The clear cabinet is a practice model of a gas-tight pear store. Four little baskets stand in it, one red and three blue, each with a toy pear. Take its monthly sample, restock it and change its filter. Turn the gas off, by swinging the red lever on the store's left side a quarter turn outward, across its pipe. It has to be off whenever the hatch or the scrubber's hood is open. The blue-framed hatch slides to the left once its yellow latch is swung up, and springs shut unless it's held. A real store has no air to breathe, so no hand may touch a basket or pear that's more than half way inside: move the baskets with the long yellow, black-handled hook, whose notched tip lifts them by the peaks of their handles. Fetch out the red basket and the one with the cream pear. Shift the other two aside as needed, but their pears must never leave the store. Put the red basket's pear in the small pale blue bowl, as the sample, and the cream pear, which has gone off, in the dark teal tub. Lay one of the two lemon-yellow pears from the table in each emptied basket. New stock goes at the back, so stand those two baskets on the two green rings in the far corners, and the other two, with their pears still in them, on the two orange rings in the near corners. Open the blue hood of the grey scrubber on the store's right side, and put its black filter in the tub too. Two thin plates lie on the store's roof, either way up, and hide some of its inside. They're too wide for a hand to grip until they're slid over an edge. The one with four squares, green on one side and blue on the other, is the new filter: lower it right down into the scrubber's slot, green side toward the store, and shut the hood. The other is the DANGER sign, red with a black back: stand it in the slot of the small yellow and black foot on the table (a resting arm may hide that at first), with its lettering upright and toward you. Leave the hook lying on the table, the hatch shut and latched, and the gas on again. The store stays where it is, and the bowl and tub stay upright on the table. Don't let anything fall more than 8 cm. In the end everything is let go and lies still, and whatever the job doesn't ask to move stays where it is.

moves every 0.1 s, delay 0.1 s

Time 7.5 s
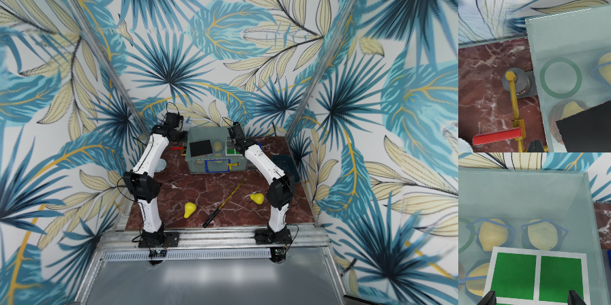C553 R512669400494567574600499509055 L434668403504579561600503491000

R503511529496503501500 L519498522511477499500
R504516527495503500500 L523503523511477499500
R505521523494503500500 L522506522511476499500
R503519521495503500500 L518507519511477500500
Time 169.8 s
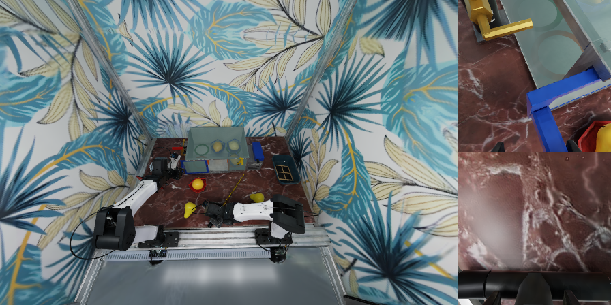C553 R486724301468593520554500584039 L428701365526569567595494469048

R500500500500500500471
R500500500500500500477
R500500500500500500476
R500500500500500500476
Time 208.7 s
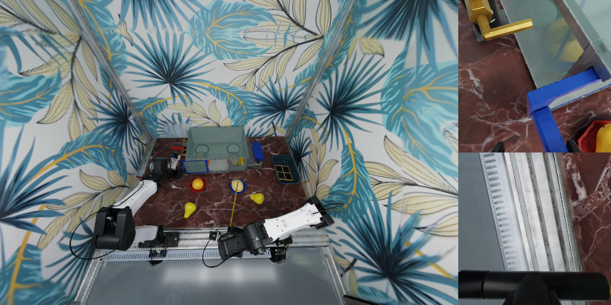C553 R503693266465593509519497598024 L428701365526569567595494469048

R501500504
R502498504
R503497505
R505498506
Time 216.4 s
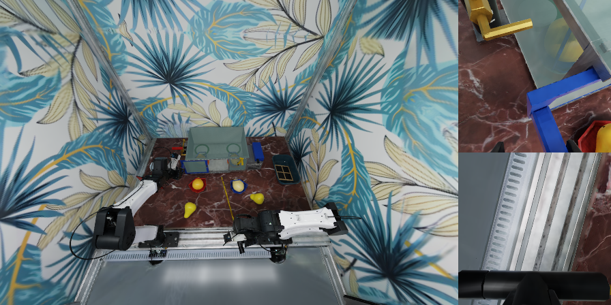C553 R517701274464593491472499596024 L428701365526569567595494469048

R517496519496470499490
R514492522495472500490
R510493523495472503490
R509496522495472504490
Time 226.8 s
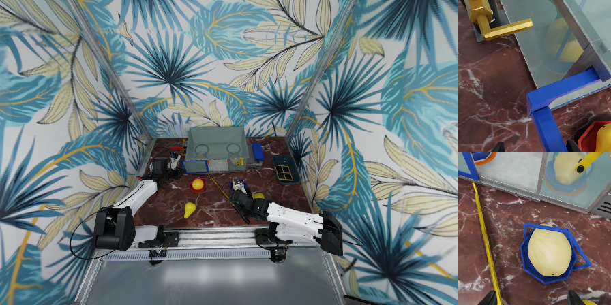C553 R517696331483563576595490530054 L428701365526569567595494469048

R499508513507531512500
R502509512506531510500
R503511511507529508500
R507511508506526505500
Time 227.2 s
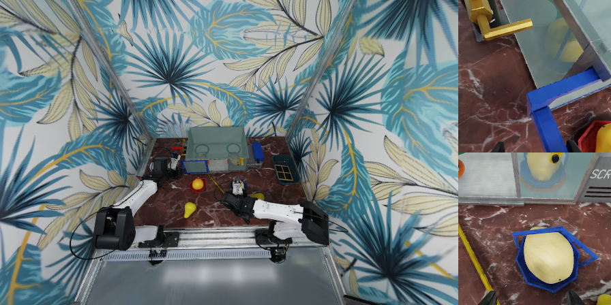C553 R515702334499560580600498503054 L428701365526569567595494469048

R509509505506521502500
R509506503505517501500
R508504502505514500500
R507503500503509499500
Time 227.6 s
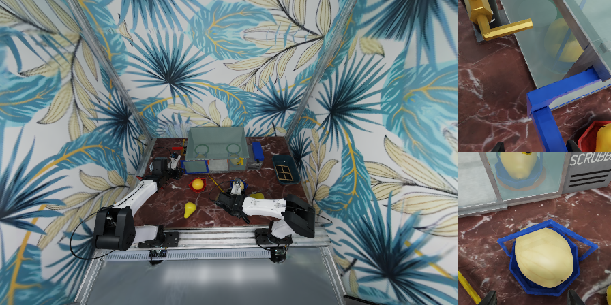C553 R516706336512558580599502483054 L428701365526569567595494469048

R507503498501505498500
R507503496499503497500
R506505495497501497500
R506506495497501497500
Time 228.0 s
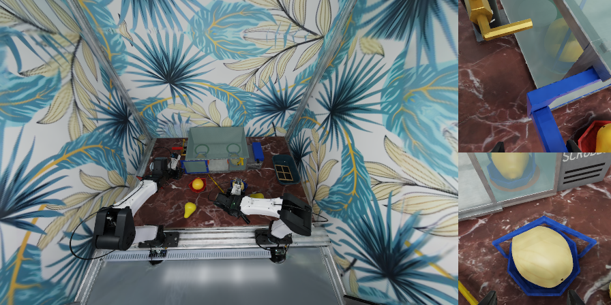C553 R516707336515558580598504479054 L428701365526569567595494469048

R505507495496500497500
R506508495496500497500
R506507495497500497500
R507506495497500496500
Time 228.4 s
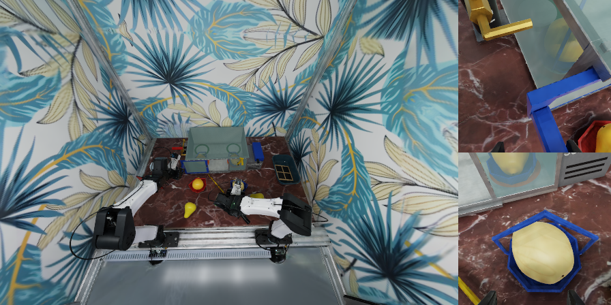C553 R516708335514560579598505479054 L428701365526569567595494469048

R508505496498500496500
R508504496498501495500
R508504496499501495500
R507504496499501496500
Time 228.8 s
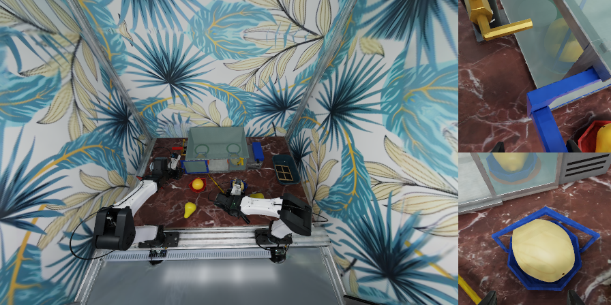C553 R516709335514561578598505479054 L428701365526569567595494469048

R507503497499501496500
R508503497499501496500
R508504497499501496500
R508504497499501496500
R508504496499501495500
R508504496499501495500
R508504496499501495500
R508504497499501496500
R507508511501494498532
R506513526503487500532
R504511526503487501516
R495510526502489501500
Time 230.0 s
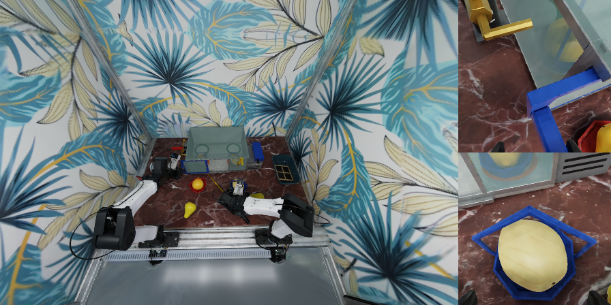C553 R521713338513561578598502482085 L428701365526569567595494469048

R487511523502491501500
R492519520500493499500
R500524516498495498500
R500519513498496499500
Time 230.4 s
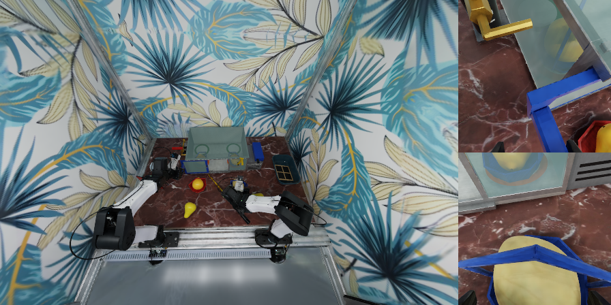C553 R520718345508561579599502488086 L428701365526569567595494469048

R498513511499496500500
R497511509499497500500
R499512507499497500500
R500511505
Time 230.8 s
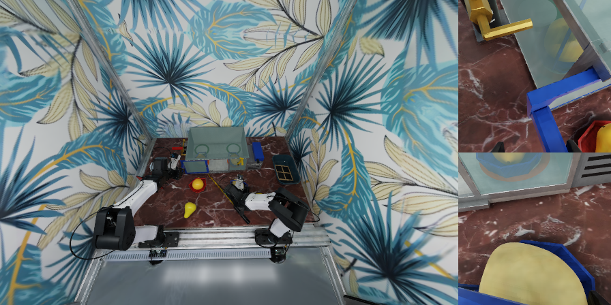C553 R520721349506562578599502490086 L428701365526569567595494469048

R500509503
R499506501
R499500501500500499500
R500496502501501498500
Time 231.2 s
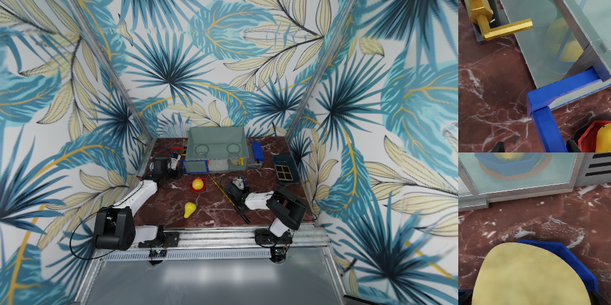C553 R520723350505562578600503491086 L428701365526569567595494469048

R501496502501502497500
R501496502
R501496502
R502497502
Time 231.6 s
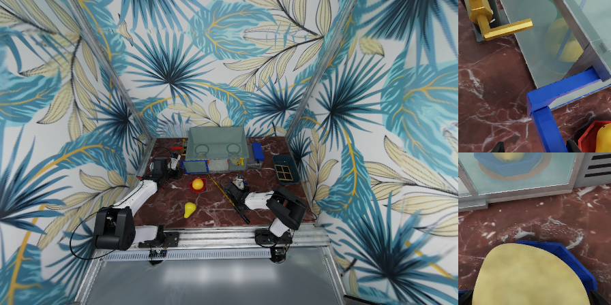C553 R520723350506562578600501491086 L428701365526569567595494469048

R502497502
R501497502
R501497502
R501497503
R501497502
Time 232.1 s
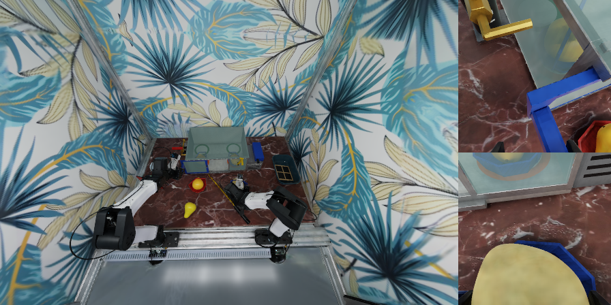C553 R521722350507562578600501491086 L428701365526569567595494469048

R501497502
R501497502
R501497503
R501497502
R501498502
R501499502
hold
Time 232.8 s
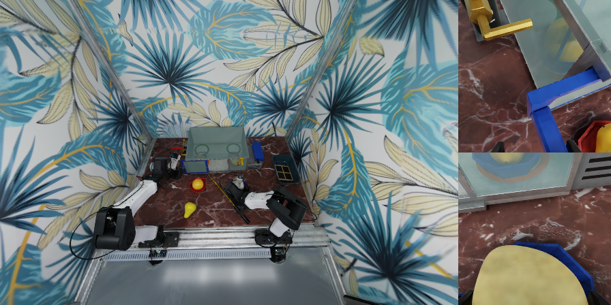C553 R521722350508562578600500490086 L428701365526569567595494469048

R500499501
R500499502
R500499502
R500499501
hold
R500499502
R500499502
R500499502501501500460
R500499501501501500460
R500499501501501500460
R500499501501501500460
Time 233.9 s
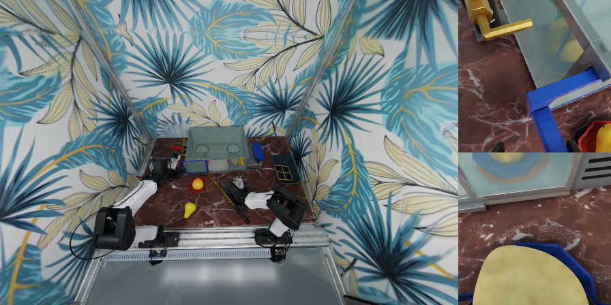C553 R521722350508562578599500490066 L428701365526569567595494469048

R500499501501501500460
R500500500500500500460
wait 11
R500499501
R500499501501501500490
hold
hold
hold
hold
R498490500502501501490
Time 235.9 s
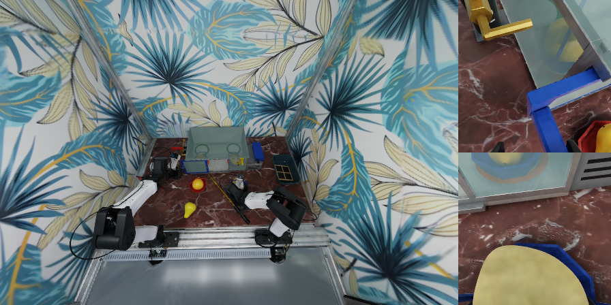C553 R521722350508562578599500489066 L428701365526569567595494469048

R496480499503501503490
R497482497501500501490
R499487495
R502495494499500498490
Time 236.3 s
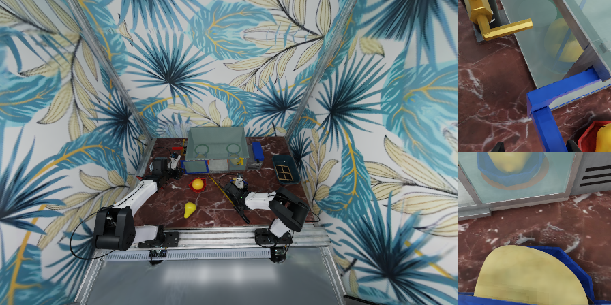C553 R520719350508560579599502489066 L428701365526569567595494469048

R503499494
R503498496
R501497498
R500496499
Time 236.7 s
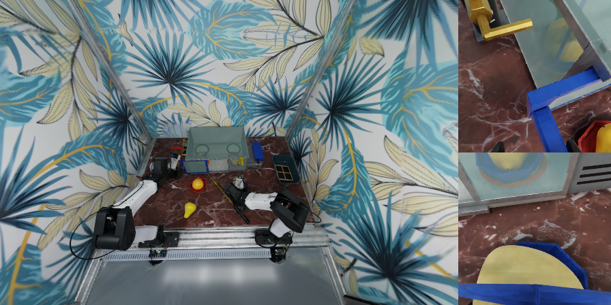C553 R521719349509561578599499489066 L428701365526569567595494469048

R500496500
R500496500
R499496500
R499496500
R500496500
R500496500
R499496500
R500496500
R500496500
R500487491 L510502497500499502500
R501479483 L521503495500498505500
R501474474500501501490 L530503495500498505500
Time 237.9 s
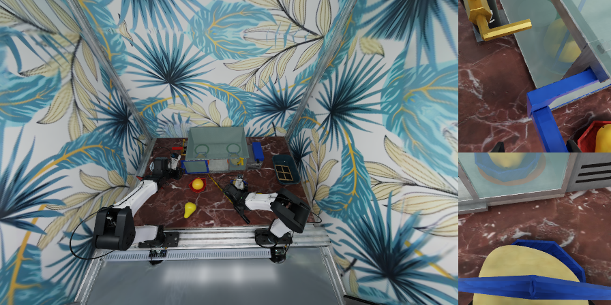C553 R521718347509562578599499489066 L430701365525569567595495470048

R502475469 L534504495499498504500
R505481463500503498490 L534505496498497502500
R508487457499504497490 L535505498498497501500
R511492469499504496490 L524505500498498500500
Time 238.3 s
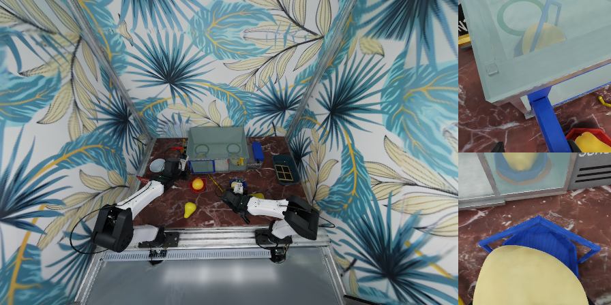C553 R518711337506561579600502492066 L441701364522569569595500470048

R517485473499505496490 L524504500498498500500
R520477473500505496490 L527504500497498500500
R518477478500504497490 L523504500497498500500
R522474494497501498490 L523504500497498500500
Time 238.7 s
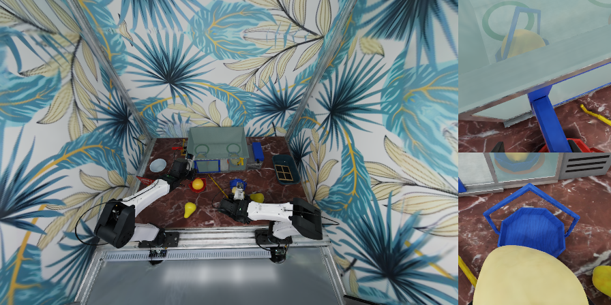C553 R519707328507562578600500491066 L449701365521569569595500470048

R531473510494499496490 L525505498
R530474515493497496490 L524505499
R525473514493494496490 L521505499
R521476514493492496490 L518505498
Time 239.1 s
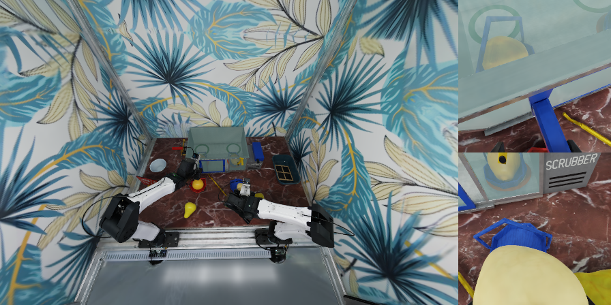C553 R526697331509563577599503487066 L457700366521569569596500471048

R523475515493492496490 L518505497
R514482509494492497490 L513505497
R511482512496491499490 L511505498
R512482516497491500490 L511505498
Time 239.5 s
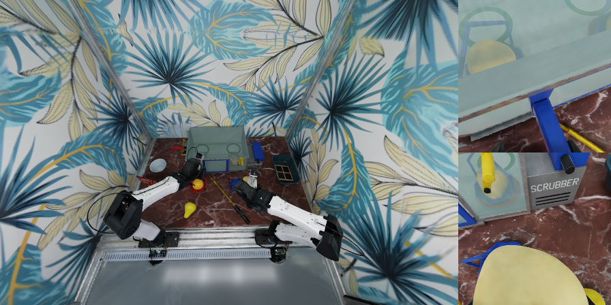C553 R534689337509565576599502487066 L462700366521569569596499471048

R517477523499492502490 L513505497
R508476519501492504490 L510505497
R507482521500491503490 L511505497
R511488525498491502490 L513505496
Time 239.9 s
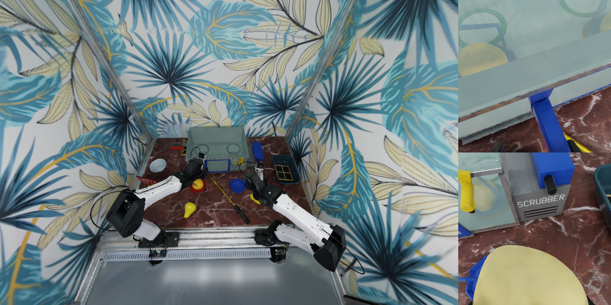C553 R541684344509566574599502487066 L465700366521569569596499471048

R518490531497492501490 L516505496497500502500
R510491525498491501490 L515506494497501502500
R507492524500489502490 L512503486496502502500
R511492525501490503490 L507499479495502501500
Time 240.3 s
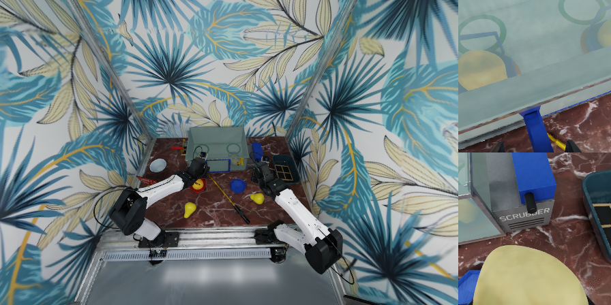C553 R550683351510570571599500486066 L467699368520568571596500473048

R519492531501492503490 L506494474495502501500
R512490526502492503490 L505491477496502500500
R510490527503490503490 L503488476497502500500
R514489527503491502490 L502490474497502501500
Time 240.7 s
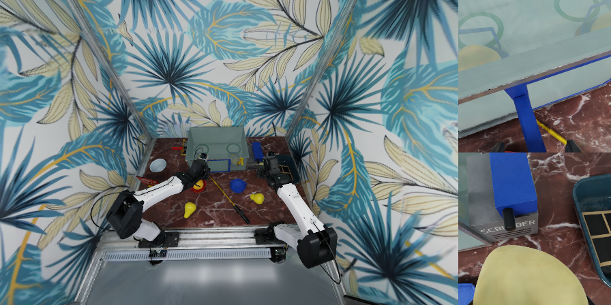C553 R558684359509572569599501486066 L468696364520568570596500473048

R521489532503492502490 L502489471496502502500
R515489526503493502490 L502493474496502502500
R514491526503492502490 L501500481495502502500
R517492527503492502490 L500504487495502502500
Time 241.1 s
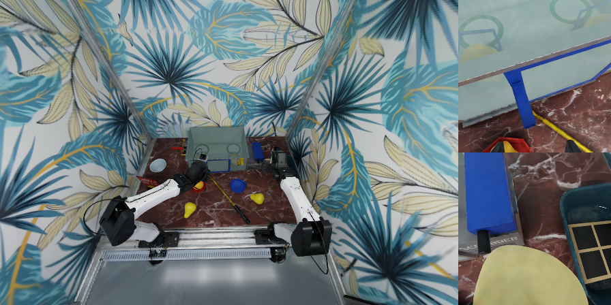C553 R567684366509573567599501486066 L468692359520568571596499473048

R523493532503493502490 L502505489496502502500
R519493527503494502490 L503504490496502501500
R516496527504493502490 L503503490497502501500
R518498528504493501490 L504503490497503501500
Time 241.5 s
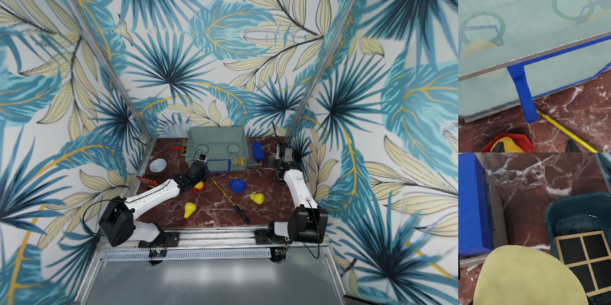C553 R576685373509575565599501485066 L468692358519569570597500474048

R524501532503494501490 L504503490497503501500
R519499527504494501490 L504503490497503501500
R517502527504494501490 L504503490497503501500
R517505527504494501490 L504503490497503501500
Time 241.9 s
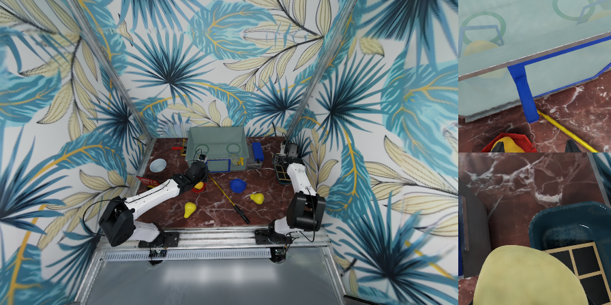C553 R584689380509577563599501485066 L468692358519569570597500474048

R523510531504494501490 L504503490496503501500
R518507525504494501490 L504503490497503501500
R517509524504494501490 L504502492497503500500
R517509525505494501490 L504501493498503500500
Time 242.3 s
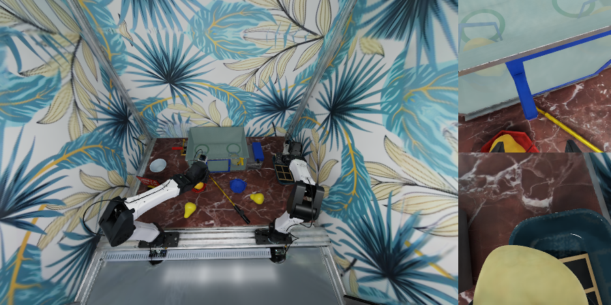C553 R592696386509578561599501485066 L468693357518569570597501474048

R521514530505495501490 L504501493498503500500
R516511524504495501490 L504501493498503500500
R513515522504495501490 L504501493498503500500
R512517521505495501490 L504501493497503500500
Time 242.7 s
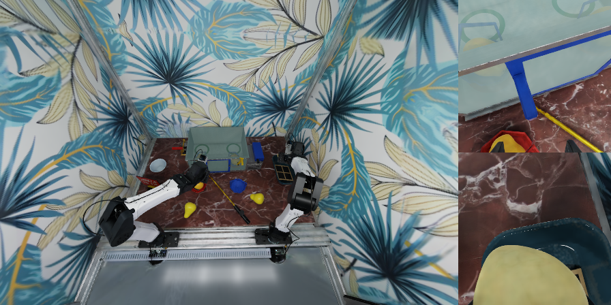C553 R599703392508579560599501484066 L468692357518569570596501474048

R514519522505495501490 L503501494498502500500
R509526514504496501490 L503502496
R503524509503496501490 L503501497
R498521505503495501490 L503501497
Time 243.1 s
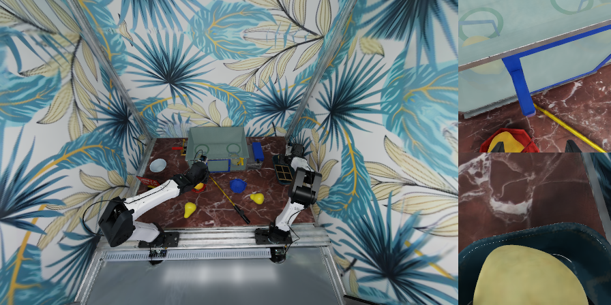C553 R603712395509580559599501484066 L468693356519570569596501473048

R496521501502495502490 L503501497
R495521500501496502490 L502501497
R496517499501496502490 L502501498
R496513500502496502490 L502501498
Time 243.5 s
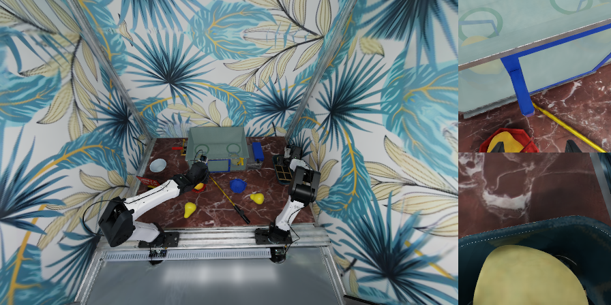C553 R603718395508580559599501484066 L468693356519570569596501473048

R497505501502497501490 L502501498
R498502501 L502501498
R499499500501498500490 L502501498
R499496501501499500490 L502501498
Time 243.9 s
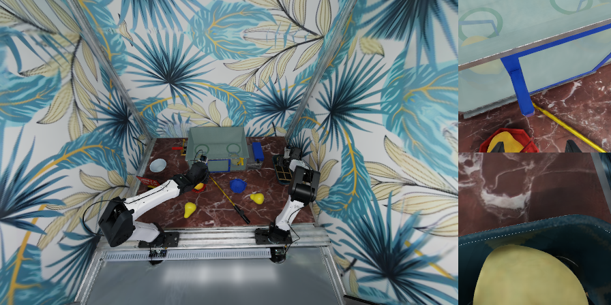C553 R603719395509580560599501484066 L468693356519570569596501473048

R500494501501500499490 L502501498
R500493501 L502500498
R500492501
R500492501
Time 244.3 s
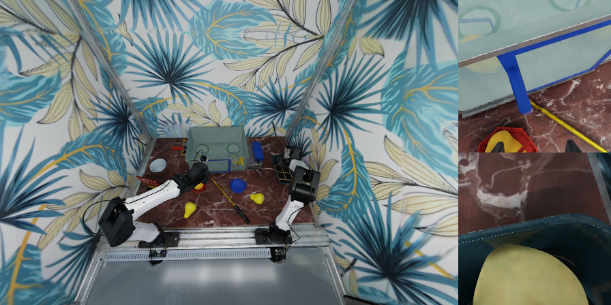C553 R604719395510580559599500483066 L469693356520571568596501472048

R499492502
R498492502
R498491502
R498492502
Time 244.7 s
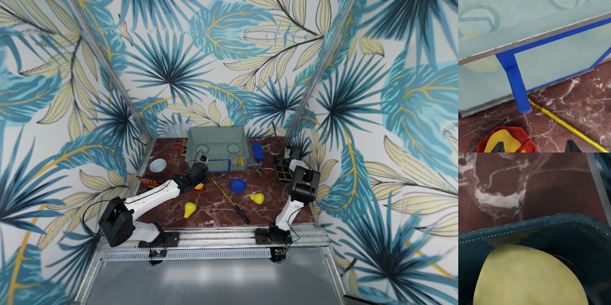C553 R605719395511580559598499483066 L469693355520571568596500472048

R498492502
R498491502
R497492502
R497492502502498501490
R497492502502498501490
R498492502
R498492502
R498492502502498501490
R497491502502498501527 L497505495501494500500
R497492502502498501527 L494510490502487500500
R497491502502498501523 L490515486502481501500
R497491503503498502500 L483522485502477503500
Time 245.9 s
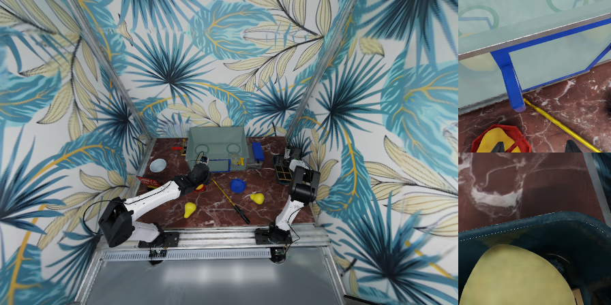C553 R605719395512580558598498482091 L471693353519570569597498476048

R496479495503498502500 L478523487503476504500
R494466487502498502500 L477523489502477505500
R492454480503497501500 L477524491502479506500
R492457482503497501500 L479522494501483506500
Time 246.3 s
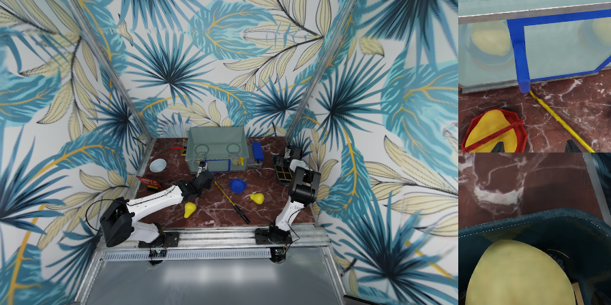C553 R604715393512580558598498482091 L470695349507567574600497493048

R489464476501494502500 L479523492501484507500
R485475469498491502500 L478524490501483507500
R480476463496488503500 L478526488501482508500
R473479460496482502500 L476527486501480509500
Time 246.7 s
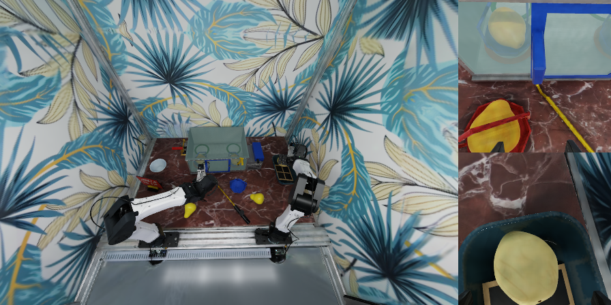C553 R603703387512579560599497484091 L468697347498566575600496506048

R467482460496476502500 L475526485502478509500
R471493467496479502500 L477520489502482508500
R468497467495476502500 L478515489504481507500
R466498464495474502500 L478513489505480507500
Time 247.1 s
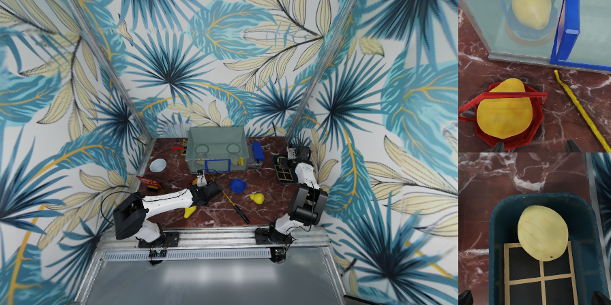C553 R598697377505581559600495499091 L465704342484567573598499522048

R470497469496478503500 L481511491505483508500
R468493467497476502500 L479514489504483510500
R466492465497474502500 L478515488505481511500
R470495469497478503500 L480512490505485511500
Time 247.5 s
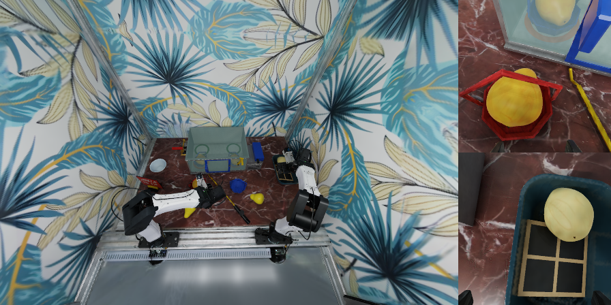C553 R591695369495584554598494518091 L465707339473565571593498537048

R467497466497476503500 L480509493504490511500
R465499463496474504500 L479502497503494510500
R469501467496478504500 L483500499502497509500
R467502465497477504500 L487501500502498508500
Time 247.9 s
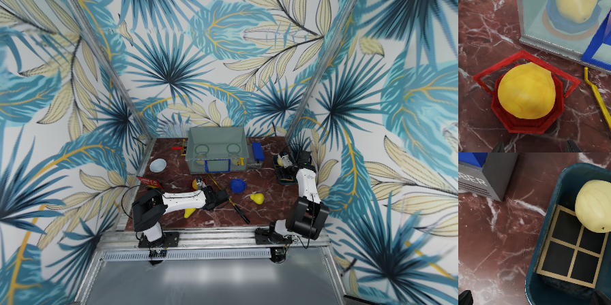C553 R585694361487586549593493537091 L463709337465563569588499547048

R464505462496475504500 L490502501501499506500
R467505467497478505500 L490502501501499506500
R466507466497477505500 L491502501501499504500
R465510464497475505500 L493502501501499503500
